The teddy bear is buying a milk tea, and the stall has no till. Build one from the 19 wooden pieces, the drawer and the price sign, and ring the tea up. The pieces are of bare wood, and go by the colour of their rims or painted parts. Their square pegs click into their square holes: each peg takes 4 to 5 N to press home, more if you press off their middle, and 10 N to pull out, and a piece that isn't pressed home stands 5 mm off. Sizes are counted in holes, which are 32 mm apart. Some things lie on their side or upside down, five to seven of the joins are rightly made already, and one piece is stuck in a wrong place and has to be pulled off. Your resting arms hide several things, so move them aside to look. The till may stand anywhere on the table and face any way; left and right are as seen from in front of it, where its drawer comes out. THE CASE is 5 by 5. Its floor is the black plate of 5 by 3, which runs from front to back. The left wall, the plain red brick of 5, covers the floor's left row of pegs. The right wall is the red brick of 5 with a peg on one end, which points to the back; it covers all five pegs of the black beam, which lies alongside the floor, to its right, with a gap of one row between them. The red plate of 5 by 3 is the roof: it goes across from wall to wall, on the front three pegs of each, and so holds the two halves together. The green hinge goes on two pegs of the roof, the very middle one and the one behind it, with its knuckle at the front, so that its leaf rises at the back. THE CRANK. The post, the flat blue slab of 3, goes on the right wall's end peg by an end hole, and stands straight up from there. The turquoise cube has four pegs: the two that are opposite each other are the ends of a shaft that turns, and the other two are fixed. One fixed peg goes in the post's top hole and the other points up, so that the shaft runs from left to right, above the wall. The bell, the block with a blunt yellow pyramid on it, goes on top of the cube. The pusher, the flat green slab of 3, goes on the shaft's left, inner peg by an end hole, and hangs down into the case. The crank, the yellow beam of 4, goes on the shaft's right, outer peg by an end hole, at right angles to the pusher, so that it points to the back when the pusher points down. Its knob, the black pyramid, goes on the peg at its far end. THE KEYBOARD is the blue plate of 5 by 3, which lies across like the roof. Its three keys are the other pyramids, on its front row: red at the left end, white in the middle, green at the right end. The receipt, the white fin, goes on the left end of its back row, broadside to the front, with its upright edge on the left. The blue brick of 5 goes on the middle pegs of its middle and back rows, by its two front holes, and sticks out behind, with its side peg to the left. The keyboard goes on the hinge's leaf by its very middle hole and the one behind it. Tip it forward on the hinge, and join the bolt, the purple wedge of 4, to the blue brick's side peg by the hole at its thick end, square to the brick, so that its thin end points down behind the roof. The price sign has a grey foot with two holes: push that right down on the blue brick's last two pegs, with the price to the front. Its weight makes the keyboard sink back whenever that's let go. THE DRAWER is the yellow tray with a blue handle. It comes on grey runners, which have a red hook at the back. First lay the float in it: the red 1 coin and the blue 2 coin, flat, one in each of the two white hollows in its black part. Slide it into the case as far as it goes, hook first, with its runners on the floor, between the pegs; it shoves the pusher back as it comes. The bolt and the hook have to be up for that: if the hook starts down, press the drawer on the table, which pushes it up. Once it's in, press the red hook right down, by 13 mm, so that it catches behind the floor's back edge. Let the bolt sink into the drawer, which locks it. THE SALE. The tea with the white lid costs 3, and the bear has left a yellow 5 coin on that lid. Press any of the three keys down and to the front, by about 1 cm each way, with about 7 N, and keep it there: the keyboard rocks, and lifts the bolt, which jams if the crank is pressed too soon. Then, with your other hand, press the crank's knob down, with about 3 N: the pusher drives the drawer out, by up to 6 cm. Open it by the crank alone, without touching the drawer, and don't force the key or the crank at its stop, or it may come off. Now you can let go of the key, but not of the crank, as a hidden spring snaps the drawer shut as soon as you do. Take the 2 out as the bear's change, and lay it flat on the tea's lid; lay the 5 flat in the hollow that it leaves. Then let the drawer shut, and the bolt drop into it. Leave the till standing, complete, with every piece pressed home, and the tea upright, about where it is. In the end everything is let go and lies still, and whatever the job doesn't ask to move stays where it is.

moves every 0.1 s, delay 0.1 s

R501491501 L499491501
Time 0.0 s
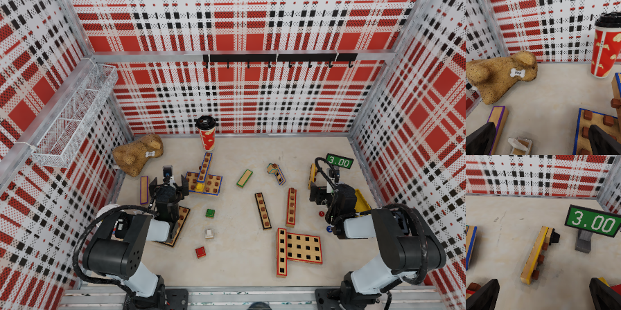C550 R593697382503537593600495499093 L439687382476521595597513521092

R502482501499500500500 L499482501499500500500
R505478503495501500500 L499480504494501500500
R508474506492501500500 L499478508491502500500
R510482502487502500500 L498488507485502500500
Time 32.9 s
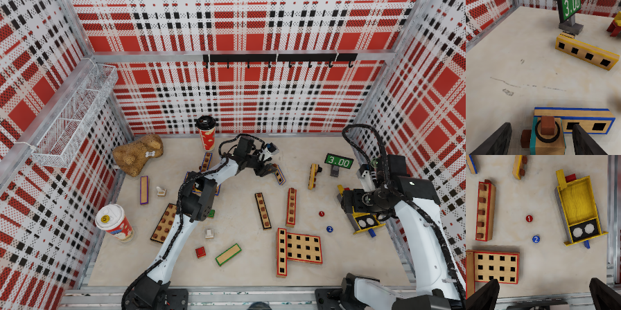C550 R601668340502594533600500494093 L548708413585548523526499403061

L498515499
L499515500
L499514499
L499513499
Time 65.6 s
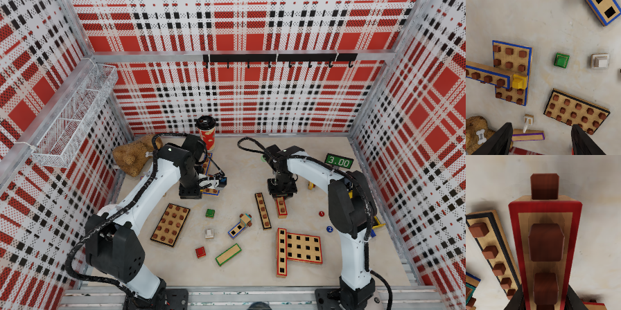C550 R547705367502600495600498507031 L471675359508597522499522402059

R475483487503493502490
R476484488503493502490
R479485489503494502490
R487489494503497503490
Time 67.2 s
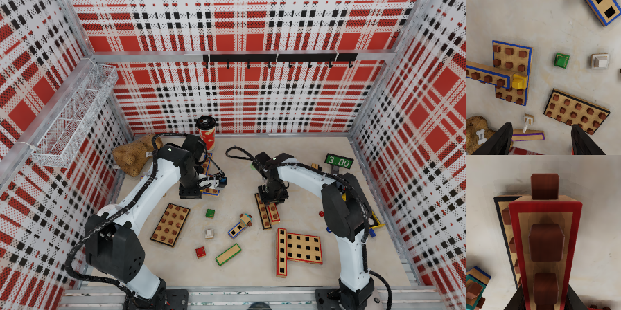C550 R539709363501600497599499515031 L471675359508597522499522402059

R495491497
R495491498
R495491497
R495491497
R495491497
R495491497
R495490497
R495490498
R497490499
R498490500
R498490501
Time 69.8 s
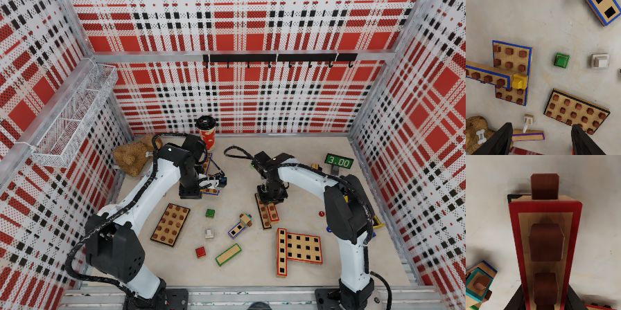C550 R537706362500600499599500517031 L471675359508597522499522402059

R491507499
R491508499
R493508501
R493509501
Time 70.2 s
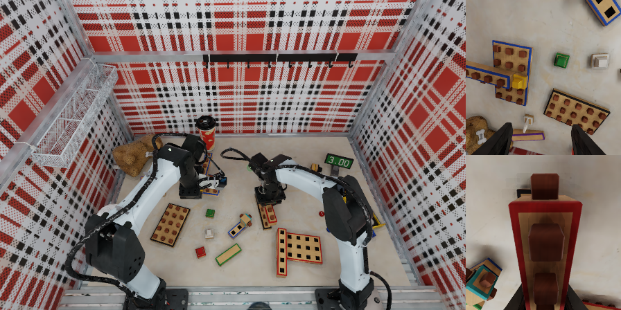C550 R535706360500600499598500518031 L471675359508597522499522402059

R493510502
R493511502
R493512502
R494512503
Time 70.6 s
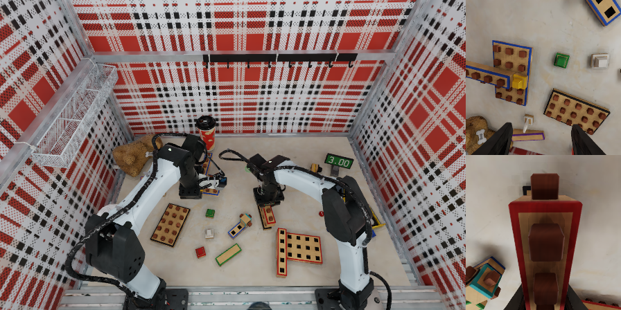C550 R534706360500600499598500517031 L471675359508597522499522402059

R495512504
R496512504
R497511505
R497511504
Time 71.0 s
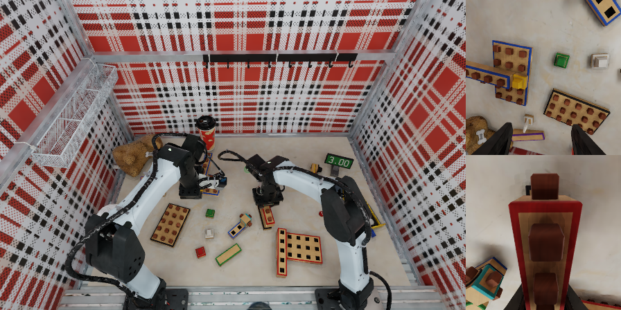C550 R533706360500600499599500517031 L471675359508597522499522402059

R497511504
R497511504
R497511504
R497511504
R497511504
R497511504
R498510503
R499505501
hold
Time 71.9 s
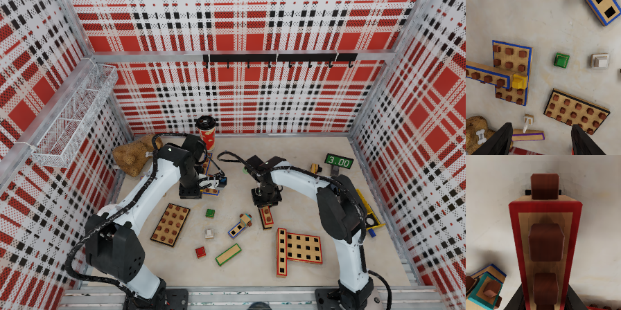C550 R533710360501600498599500516031 L471675359508597522499522402059

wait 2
R500499501
R499500501
R499500502
R499501502
R500502501
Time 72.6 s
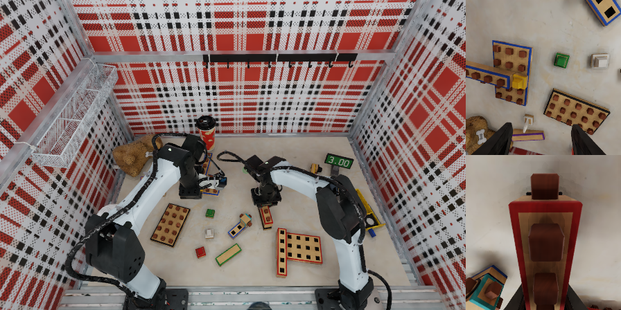C550 R532709361500600499599500516031 L471675359508597522499522402059

R501502500
R501502500
R501502499
R501502500
R501502500
R501502500
R501502499
hold
R501502500
R501502499
R501502499
R501502499
R501502499
R501502499
R501502499
R501502499
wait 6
R501502499
R501503499
R501504499
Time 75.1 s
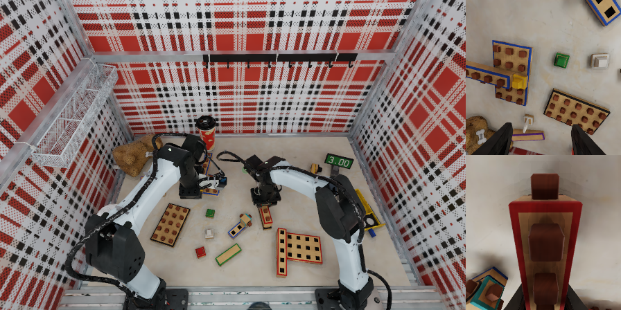C550 R532709361500600499599500516031 L471675359507597522499522402059

R501505498
R502505497
R502506498
R503505499
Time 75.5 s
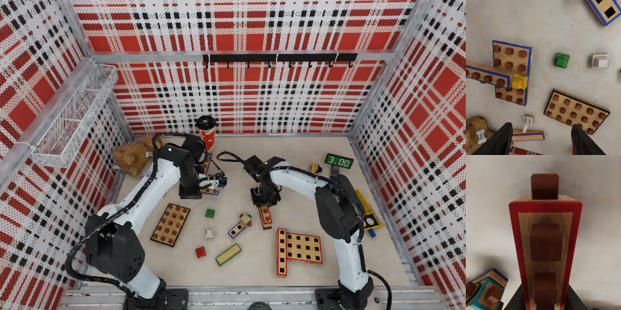C550 R532710361500600499599500516031 L471675359507597522499522402059

R502506499
R501507499498500499490
R501507499
R501507499
R501507499
R501507499
R501506499
R501506499
R501506499
R501506499
R501506499
R501500500501500500490
R500494501502500501490
R501495500
R502496498501500500490
R503497497
R503497496500500500490
R501497496
R499497495500499501490
R496497498501499502490
R494496500502499503490
R495496503503500502490
R496495507504500502490
R500496506503500501490
R503497506503500500490
R505499502502500499490
R507500499500500498490
R506501495
R505502492498500499490
R502501493499499500490
R500501495
R498500496500499501490
R499500499
R501500501501500500490
hold
R501501500
R502501498
R502501498
R502501498
R502501498
R502502498
R502502498
R502501498
R502501498
R502501498
R499494501502500501490
R497486505504500503490
R498488503504500503490
R499489501503500502490
R500490500
R501491499502500501490
R499491498502499502490
R496491498502499503490
R494491500503499503490
R492490503503499504490
R494490506504500504490
R495490509505500503490
R498491509505500502490
R502492508504500501490
R504494505503500500490
R506496501502500499490
R504497497501500499490
R503498493499499499490
R500497495500499501490
R498497497
R496497498501499502490
R498497500
R500497503502500501490
R501498501
R501499499501500500490
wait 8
R502496500
R502494499
R503491499500500501490
R503488500
R503488500
R501488500
R501488500
R501488500
R501489500
R501489500
R501489500
R501489500
R501488500
R501489500
R501489501
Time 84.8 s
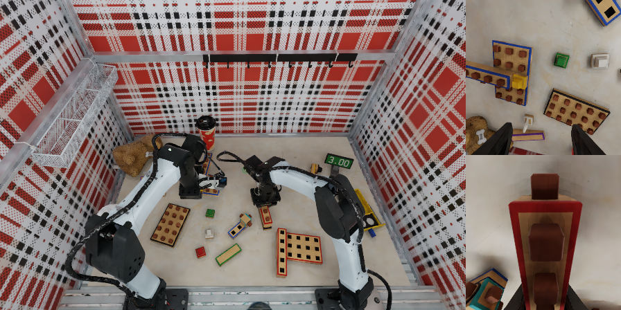C550 R532710361500600498599500516031 L471675359507597522499522402059

R500489502
R500489502
R499489503
R500489503
R500489503
R499489503
R500489503
R500489503
R499489503
R500489503
R499489503
R499489503
R500489503
R500489503
R500492502
R500495502
R500498501
R500501501501500501490
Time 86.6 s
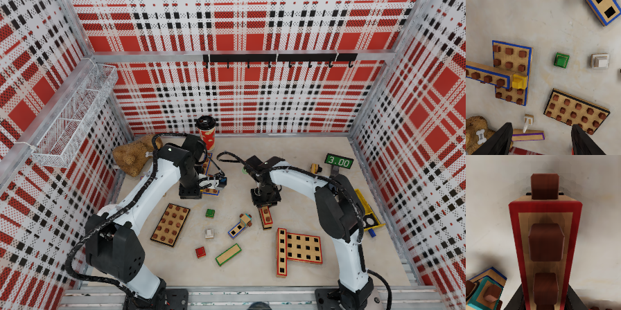C550 R532710361501600498599500516031 L471675359507597522499522402059

R500501500
R499501501
R499501502
R500501503
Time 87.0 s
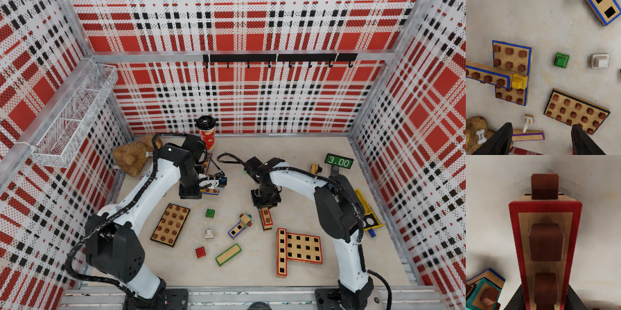C550 R532711360501600497599500516031 L471675359507597522499522402059

R499501502
R499502502
R499502501
hold
hold
hold
R500502501
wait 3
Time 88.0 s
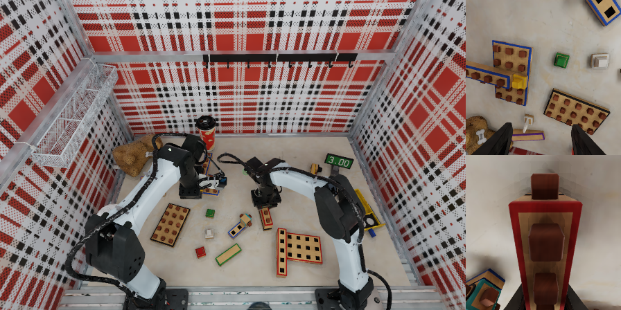C550 R532711360500600498599500516031 L471675359507597522499522402059

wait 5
R501506500499500499490
R503514498498500499490
R506526494495500497490
R509535490493500495490
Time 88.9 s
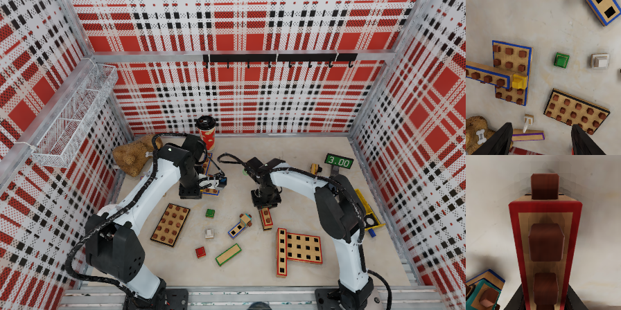C550 R532712360500600498599501516031 L471675359507597522499522402059

R511544487492500494490
R512549486491500493490
R514554483490500492490
R515557481488500491490
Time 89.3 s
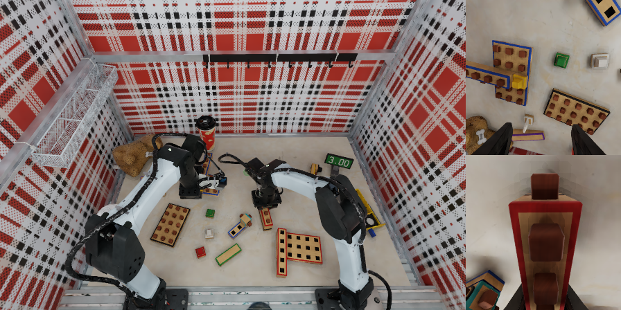C550 R532713360498600499599502516031 L471675359507597522499522402059

R516560480488500490490
R517562479487500490490
R517562479487500490490
R518565478487500489490
R519566477486500489490
R519565477487500489490
R518565477487500489490
R518565477487500489490
R518565477487500489490
R518566477487500489490
R518566477487500489490
R518566477487500489490
R519567477487500489490
R519567477487500489490
R519567477487500489490
R519567477487500489490
R519567477487500489490
R519567477487500489490
R500500500500500500490
hold
R502506498
R503507497
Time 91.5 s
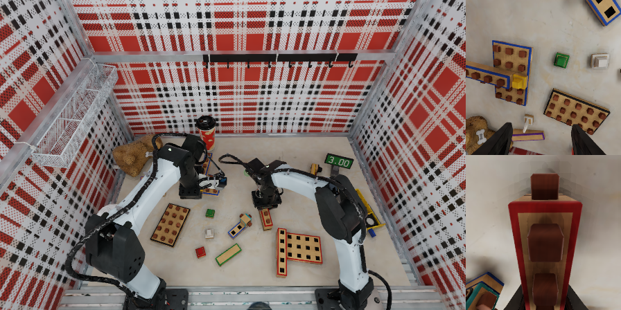C550 R532713360498600499599502516031 L471675359507597522499522402059

R503506497498500498490
R503505497498500498490
R503505497498500498490
R502504498
R501501499499500500490
R500500500
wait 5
R500500500500500500519
R500500500500500500519
R499499500507500501515
R499497499513500501500
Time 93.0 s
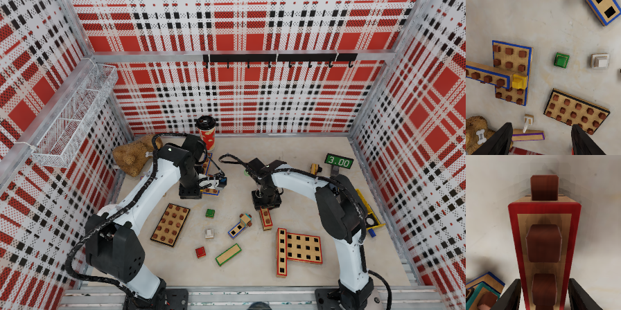C550 R532714360497600499599503516049 L471675359507597522499522402059

R499493499519500502500
R494483505525500504500
R489479511528501506500
R490481514529502506500
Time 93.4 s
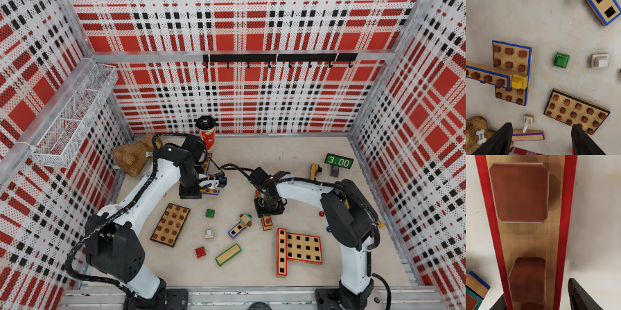C550 R535716356497599510598501518049 L471675359507597522499522402059

R492485514529503506500
R493486513529503505500
R492484513529503506500
R490482515530504507500
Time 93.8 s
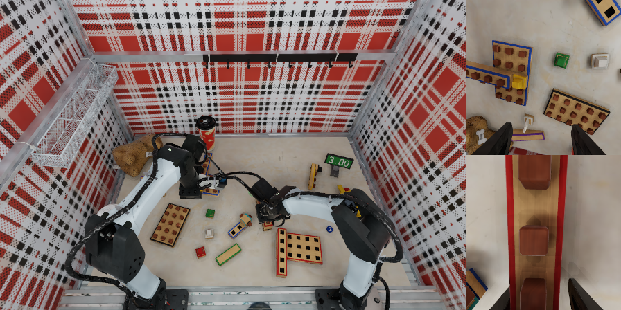C550 R535716355494594534598499520049 L471675359507597522499522402059

R490481515531504508500
R490481515531504508500
R490481514525504508500
R490480514519504507500
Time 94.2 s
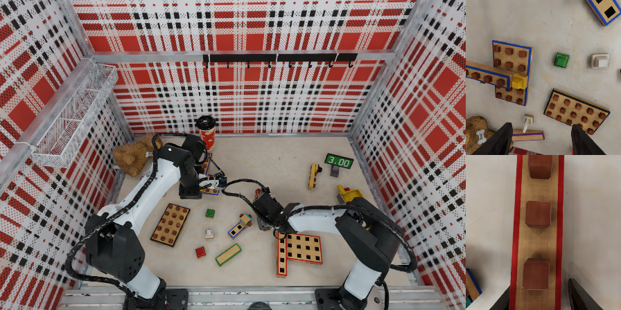C550 R535717354492586551598496521049 L471675359507597522499522402059

R490478514514504507500
R492480511511504506500
R494483508508503505500
R495485506507503504500
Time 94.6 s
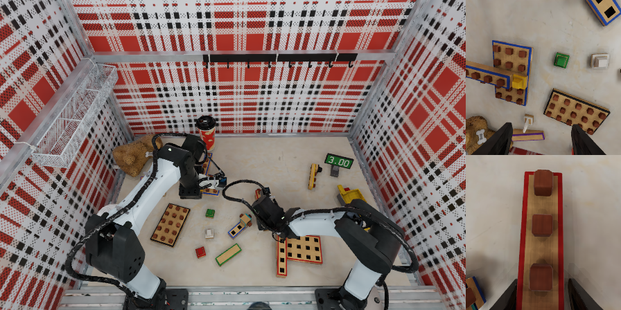C550 R534716357491581559598498519049 L471675359507597522499522402059

R495486505506503504500
R496486504506503504500
R496486504505503504500
R496486504505502503500
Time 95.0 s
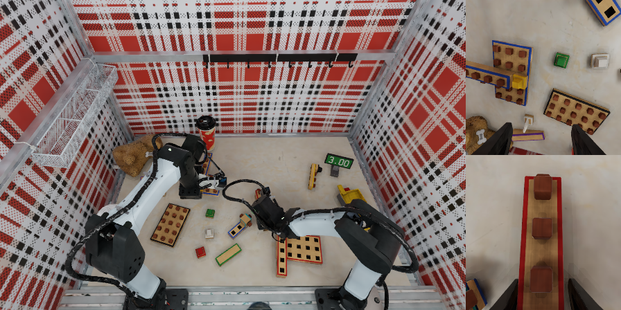C550 R534716357491580559598498519049 L471675359507597522499522402059

R496486504505502503500
R495486504505502503500
R495486504505502503500
R495486504505502503500
R495486504505502503500
R495486504505502503500
R496488504505502503500
R497491504504502503500
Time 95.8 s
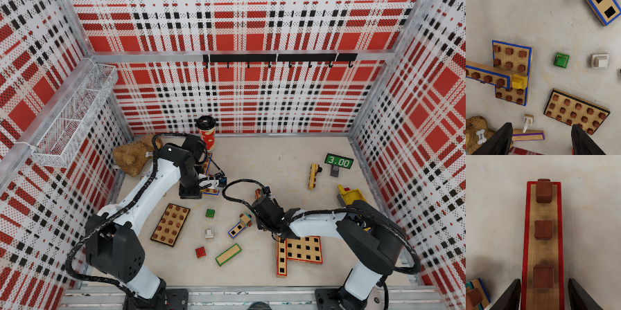C550 R533714357490579561598498518049 L471675359507597522499522402059

R498495503502501502500
R499498502
hold
R499498501
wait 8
